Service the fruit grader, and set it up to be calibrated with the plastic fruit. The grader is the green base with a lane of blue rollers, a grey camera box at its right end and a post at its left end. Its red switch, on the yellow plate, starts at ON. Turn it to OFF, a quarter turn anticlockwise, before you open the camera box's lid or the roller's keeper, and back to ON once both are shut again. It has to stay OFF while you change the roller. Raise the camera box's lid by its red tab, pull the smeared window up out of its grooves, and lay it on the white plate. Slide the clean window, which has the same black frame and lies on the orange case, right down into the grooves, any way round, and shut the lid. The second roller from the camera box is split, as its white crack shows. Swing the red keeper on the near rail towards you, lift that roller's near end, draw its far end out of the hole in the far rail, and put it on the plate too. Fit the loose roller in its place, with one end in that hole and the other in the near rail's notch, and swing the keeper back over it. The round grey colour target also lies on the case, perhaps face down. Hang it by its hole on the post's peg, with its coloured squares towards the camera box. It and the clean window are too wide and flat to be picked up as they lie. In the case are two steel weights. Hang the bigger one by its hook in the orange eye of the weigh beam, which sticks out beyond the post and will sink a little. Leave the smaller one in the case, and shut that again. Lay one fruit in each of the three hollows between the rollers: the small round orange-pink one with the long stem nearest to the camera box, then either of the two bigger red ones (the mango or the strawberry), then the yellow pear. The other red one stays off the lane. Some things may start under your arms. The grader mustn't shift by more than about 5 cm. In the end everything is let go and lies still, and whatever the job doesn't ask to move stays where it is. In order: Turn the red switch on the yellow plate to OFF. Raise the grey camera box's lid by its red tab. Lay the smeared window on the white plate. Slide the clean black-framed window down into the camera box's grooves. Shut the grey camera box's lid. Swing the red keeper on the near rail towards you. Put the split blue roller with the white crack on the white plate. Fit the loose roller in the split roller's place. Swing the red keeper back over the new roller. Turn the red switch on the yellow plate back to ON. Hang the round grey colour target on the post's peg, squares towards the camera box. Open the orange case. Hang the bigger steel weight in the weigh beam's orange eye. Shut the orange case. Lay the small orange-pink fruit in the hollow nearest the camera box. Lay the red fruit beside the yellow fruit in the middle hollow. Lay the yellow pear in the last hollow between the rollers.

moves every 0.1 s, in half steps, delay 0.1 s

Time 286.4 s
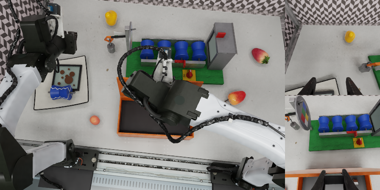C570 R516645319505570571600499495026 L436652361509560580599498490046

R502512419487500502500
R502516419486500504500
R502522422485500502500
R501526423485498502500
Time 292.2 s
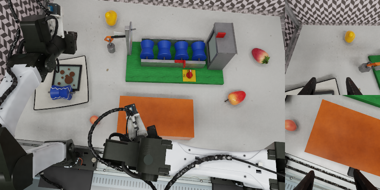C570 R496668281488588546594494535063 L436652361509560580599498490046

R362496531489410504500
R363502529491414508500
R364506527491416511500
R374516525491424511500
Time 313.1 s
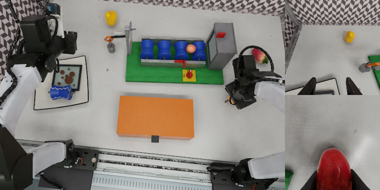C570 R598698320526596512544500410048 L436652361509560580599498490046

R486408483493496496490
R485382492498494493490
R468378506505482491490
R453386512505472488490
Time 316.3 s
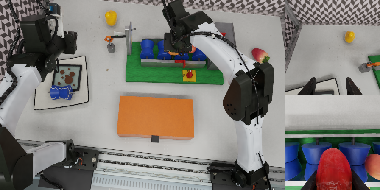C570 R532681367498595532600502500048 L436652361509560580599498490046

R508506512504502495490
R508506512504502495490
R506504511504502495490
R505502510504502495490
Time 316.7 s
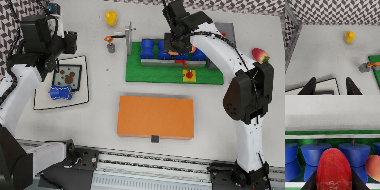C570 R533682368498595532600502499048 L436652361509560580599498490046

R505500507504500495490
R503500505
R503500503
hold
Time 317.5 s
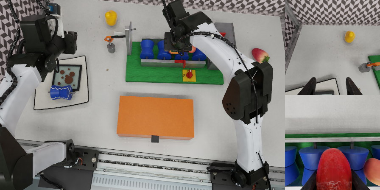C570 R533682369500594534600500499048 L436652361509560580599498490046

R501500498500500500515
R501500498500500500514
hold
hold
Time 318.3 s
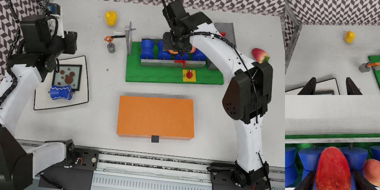C570 R533682369501594535600500499062 L436652361509560580599498490046

R500500494
R497474495503500500500
R495448493508500499500
R491420498520498502500 L518512521493506502534
R492390506529496504500 L537524543486512504534
R506374487537490506500 L553534573478516504518
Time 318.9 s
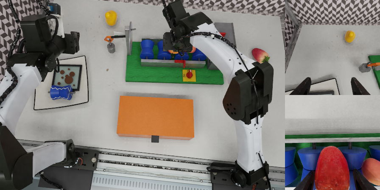C570 R534681369501593536600499499062 L437653362510561579599498490070

R521370470545484510500 L568536586476520506500
R544384438545478510500 L568536589475522507500
R549390432546474511500 L565538586475522507500
R548398430549470514500 L562540587474520509500
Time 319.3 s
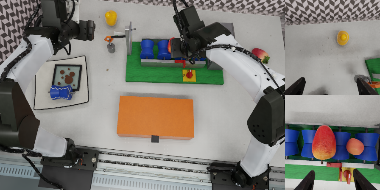C570 R540669357497589545600499508062 L447659378516569570598497480079

R546404432549468514500 L564544585474520509500
R545410430548466515500 L557548571475516507500
R540410426548464515500 L549554553475514507500
R539412425548466515500 L537560537473510506500
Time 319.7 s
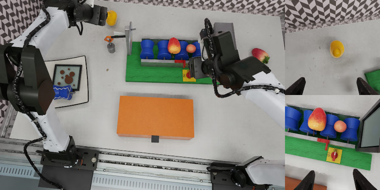C570 R551661339488581558598500521062 L456664395520576562596498472079

R542414422546466514500 L530560532475508507500
R537420437543472514500 L529560531478506507500
R533426450539478513500 L529558531481504507500
R511444478529484509500 L522544514483504507500
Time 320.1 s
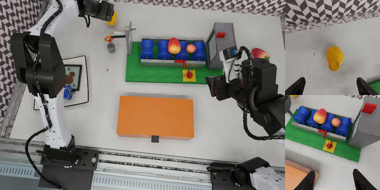C570 R562652325477568570595500532062 L460671404521581555595497469079

R493460496517486507500 L513528498488502505500
R485472508512488505500 L505516486490502505500
R485476511509492505500 L503508487493502505500
R488474511509494505500 L504506490495502503500
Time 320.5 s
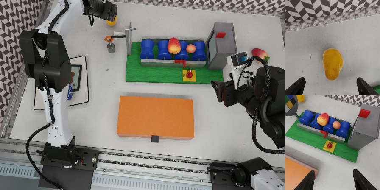C570 R563649322473563572593499536062 L462675405520583552595496469079

R488474511509496505500 L504506490495502503500
R491474511509498505500 L504504493
R494474510509498505500 L505502497
R495476509507500504500 L504500498
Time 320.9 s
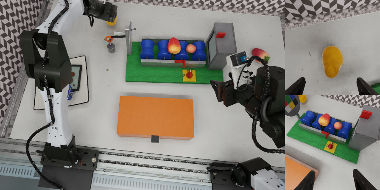C570 R563649322471563572593499538062 L462676404520584550595497468079

R496480507506500502500
R499484504 L500504500
R500492503 L499504502
L499504502
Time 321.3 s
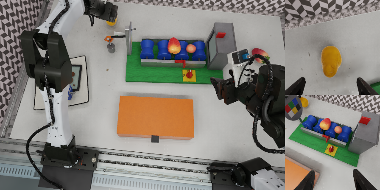C570 R562646323470560574592500538062 L462675404519584550595497468079

L499504502
hold
hold
hold
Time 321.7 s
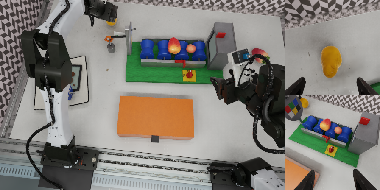C570 R562646323470560574592500538062 L462676404519585550595497468079

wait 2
L500516506497496500500
L502532513493494502500
L504544517492492503500
L507550514489492504500
L509548511489492501500
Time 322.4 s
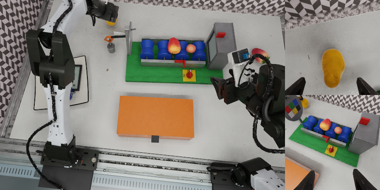C570 R562646323470560574592500538062 L462681407517586549595498469079

L512540516492492501500
L509532514494492500500
L508528509496492499500
L506526505496494499500
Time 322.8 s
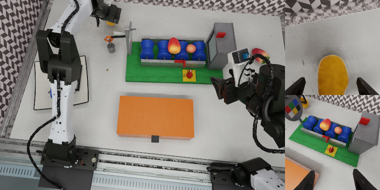C570 R562646323470560574592500538062 L464687410516587546596498471079

L506522508
L506520511
L506522508
L506516502
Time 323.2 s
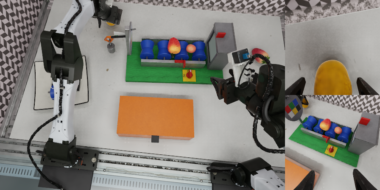C570 R562646323470560574592500538062 L464691412515587546596498472079

L504510498
L505502497
L505500497
L505500497
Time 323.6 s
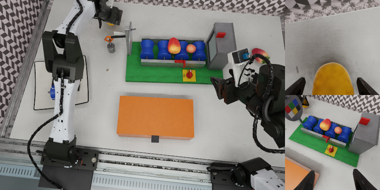C570 R562646323470560574592500538062 L464693413515588546596498472079

L505500497
L504500498
hold
L500500500498498499460
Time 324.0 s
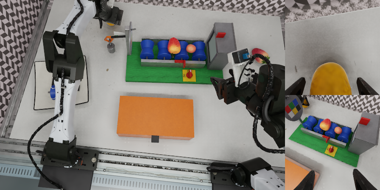C570 R562646323470560574592500538062 L465693413515588546596498473079

L498504499497500500460
L497504497499500502460
L498504499499500502460
L498502499500500500460
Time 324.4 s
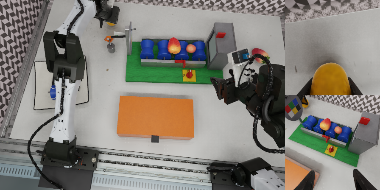C570 R562646323470560574592500538062 L465692413515588545596497473047

L500502497500500500460
L500502497500500500460
L500502497
L498502496
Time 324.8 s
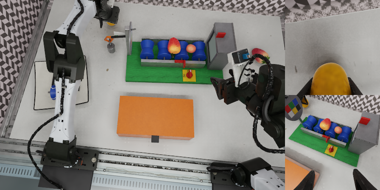C570 R562646323470560574592500538062 L465692413515588546596497473047

L498502496
L498502496
L498502496
L498502496
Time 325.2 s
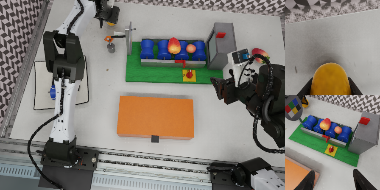C570 R562646323470560574592500538062 L465692413515587546596497473047

L498502496
L498502496
L498502496
L498502496
L498502496
L498502496
L498502496
L500468497510500498490
L501432498521500494490
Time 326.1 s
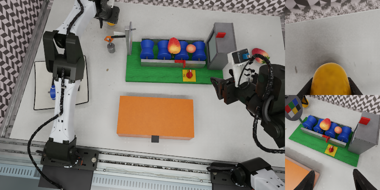C570 R562646323470560574592500538062 L465692413515587547596498473047

L501396490531500492490
L501362496540500490490
L509328508552498487490
L516300522561498485490
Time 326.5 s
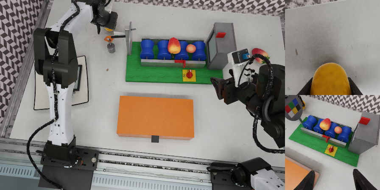C570 R562646323470560574592500538062 L464689404515587546596497473047

L527290518564496484490
L536294505561496485490
L548302494557494486490
L553306488557492486490
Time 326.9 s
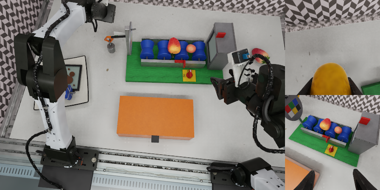C570 R562646323470560574592500538062 L466668400518577562597498475046

L563314483556488488490
L569322476554484486490
L583342472552480487490
L593362467549476487490
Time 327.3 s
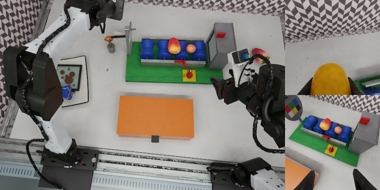C570 R562646323470560574592500538062 L477651392518565574597500477046

L598392466543474487490
L601412466539472486490
L601426469539470483490
L603430470540470482490
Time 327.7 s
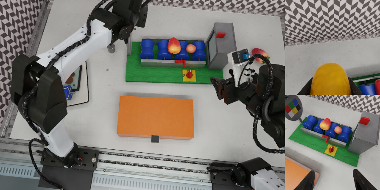C570 R562646323470560574592500538062 L496644383513557581598503482046

L593460475537472479490
L581496480533474481490
L552538489524476484490
L533558492520480486490
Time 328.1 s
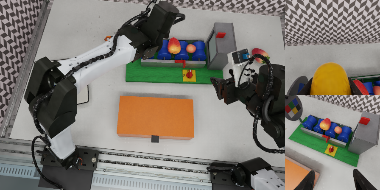C570 R562646323470560574592500538062 L512645374509548587599502489046

L520556499520484486490
L517544505522486484490
L516528512523490483490
L515522516523492480490
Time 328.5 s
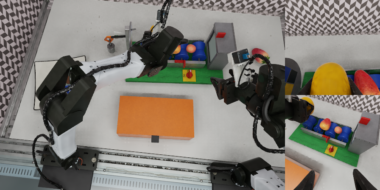C570 R562646323470560574592500538062 L513662370503548588600505494046

L510524519520492483490
L503530521517492486490
L506510521516494488490
L507488522516494488490
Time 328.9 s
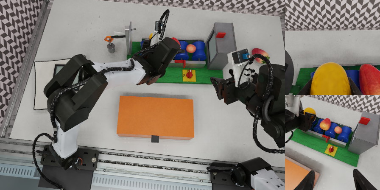C570 R562646323470560574592500538062 L512672369502546589600505495046

L513466522517494486490
L513460522517494486490
L511464521515494489490
L508468521515496489490
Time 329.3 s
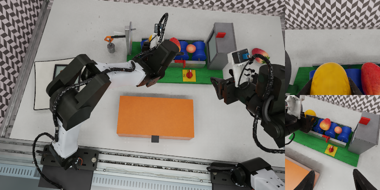C570 R562646323470560574592500538062 L512673369502545589600504496046

L510470519512496489490
L511474515509498492490
L509480511507498495490
L506486505
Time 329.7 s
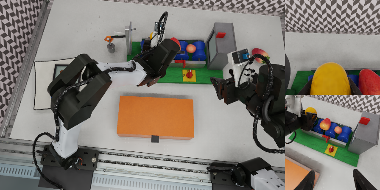C570 R562646323470560574592500538062 L513670371502541591600500497046

L502496501
hold
L500504500
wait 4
L504506498503502500490
L511512496507502498490
L511524496510502498490
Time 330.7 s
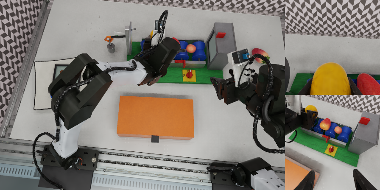C570 R562646323470560574592500538062 L514669372502539592600499498046

L507534492510502501490
L504536490507502504490
L502530489506502502490
L501522490
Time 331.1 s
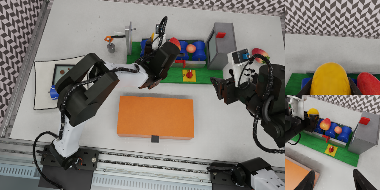C570 R562646323470560574592500538062 L515674373503535594600498498046

L499522489503502503490
L499520489
L499518489
L498516487
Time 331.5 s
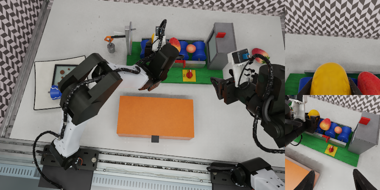C570 R562646323470560574592500538062 L515675373503533594600498498046

L498516487
L498514490
L501510493
L501506496499502502514
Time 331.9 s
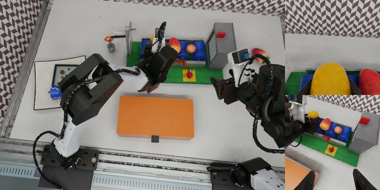C570 R562646323470560574592500538062 L515676372502533594600499498046

L503506497499502502513
L503506497499502502511
hold
hold
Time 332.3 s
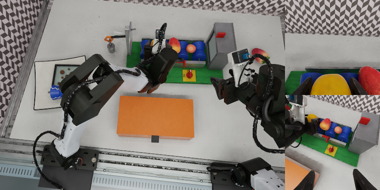C570 R562646323470560574592500538062 L515676371503533594600500497058

hold
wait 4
L498490496
L496478489499500502500
L496466483
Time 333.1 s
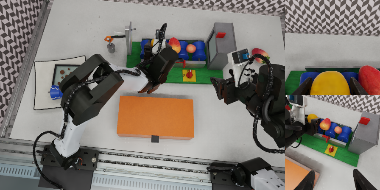C570 R562646323470560574592500538062 L515677371503534594600500497058

L497450482
L497436476
L494426476
L491424468503496497500
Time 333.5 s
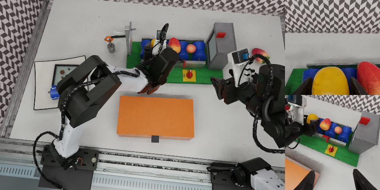C570 R562646323470560574592500538062 L515675369503535593600502495058

L487426457501494498500
L487426438498494499500
L486424424498496499500
L480424416494502500500
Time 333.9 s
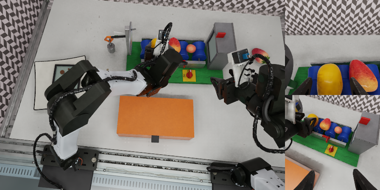C570 R562646323470560574592500538062 L516667362505536593600503493058

L473428413490508502500
L459430411483516504500
L451434407478524504500
L439444409473530503500
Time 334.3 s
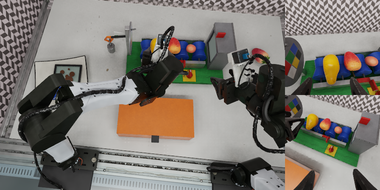C570 R562646323470560574592500538062 L514656349511541591599504486058

L432454414469534505500
L421470423469536508500
L413482432472536510500
L413490448478528510500
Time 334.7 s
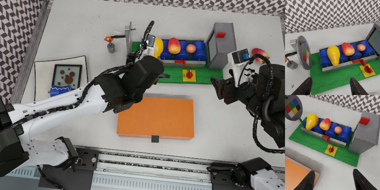C570 R562646323470560574592500538062 L504646337526550583595500470058

L421488457483522507500
L454492470488516505500
L476500479492510503500
L492504485495508503500
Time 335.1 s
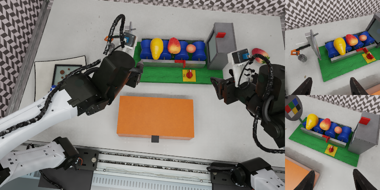C570 R562646323470560574592500538062 L493644332532556576593499462058

L494500489
L492496493
L493492496
L491490498
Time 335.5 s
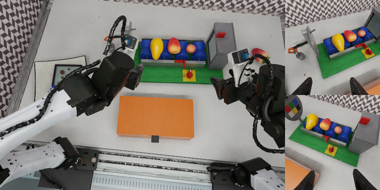C570 R562646323470560574592500538062 L493646331533559574591500459058

L493490499
L494492500
hold
hold
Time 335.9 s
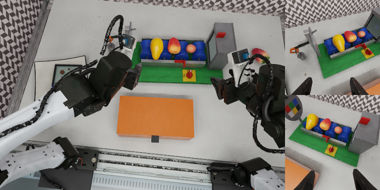C570 R562646323470560574592500538062 L492644331533558574591499460058

hold
hold
hold
hold
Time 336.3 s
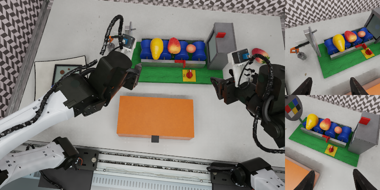C570 R562646323470560574592500538062 L492644331533558574591499460058

hold
hold
hold
hold
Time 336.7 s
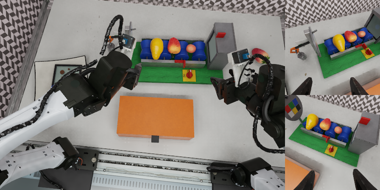C570 R562646323470560574592500538062 L492644331533558574591499460058

hold
hold
hold
hold
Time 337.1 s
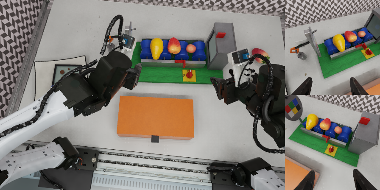C570 R562646323470560574592500538062 L492644331533558574591499460058

done
